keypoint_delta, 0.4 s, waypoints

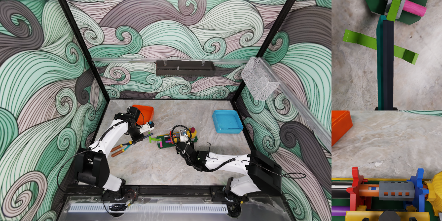R 100 759 409, -17 45 88, 98 -3 20, 38. L -147 751 407, 23 97 10, 50 -3 -86, 12. Camera 887, 0 76 65, 100 -1 0

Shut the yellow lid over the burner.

R498497505504494503485497500 L500500500494500510506500490
